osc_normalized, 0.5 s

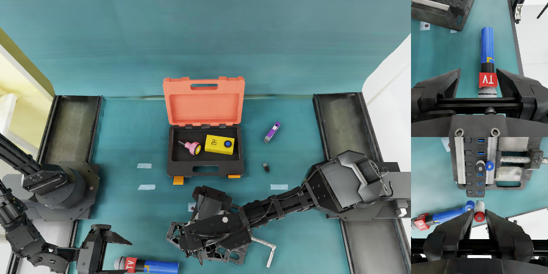R -169 17 151, 0 -3 -100, -33 -94 3, 16. L -201 225 96, -4 -72 -69, -100 5 0, 60. Camera -202 -7 873, 42 1 -91, 0 -100 -2

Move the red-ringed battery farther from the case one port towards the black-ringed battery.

[0.069, -0.033, -0.137, -0.008, -0.025, -0.017, 1.00, 0.155, -0.156, 0.104, -0.162, -0.006, 0.039, -0.61]
